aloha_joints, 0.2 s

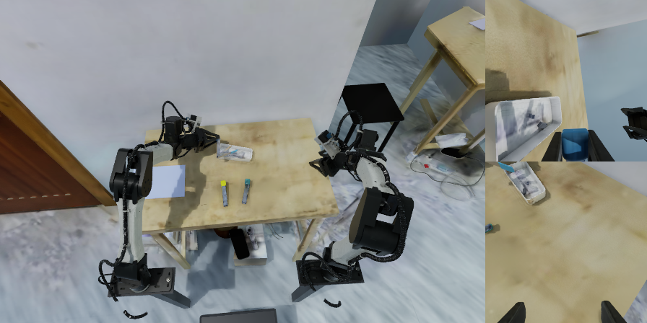R joints -19 86 57 -33 -44 -51, 357 -311 157, 55 55 -63, 70 -72 -2, 58. L joints -11 134 88 15 56 -51, 520 62 99, 30 -91 -29, -11 -34 94, 20. Camera -166 -30 959, 55 -1 -84, -5 -100 -2
[-0.201, 2.340, 1.529, 0.265, 0.979, -0.894, 0.21, -0.338, 1.504, 0.998, -0.575, -0.771, -0.895, 0.62]

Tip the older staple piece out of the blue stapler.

[-0.194, 2.426, 1.620, 0.288, 1.084, -1.122, 0.00, -0.338, 1.504, 0.998, -0.575, -0.771, -0.895, 0.62]
